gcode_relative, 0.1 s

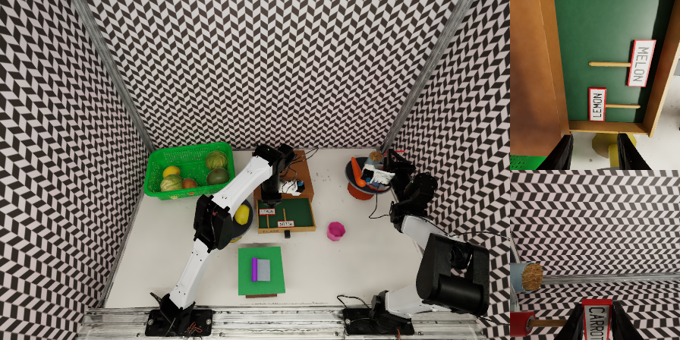R 446 -392 274, 100 2 5, -5 1 100, 25. L 368 10 134, 4 -4 -100, -100 -5 -4, 41. Camera -111 55 892, 63 1 -77, 0 -100 -2

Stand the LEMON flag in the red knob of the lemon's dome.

T1 G91 G1 X0.5 Y-0.1 Z0.0 A0.0 B0.0 C0.0 S0.0
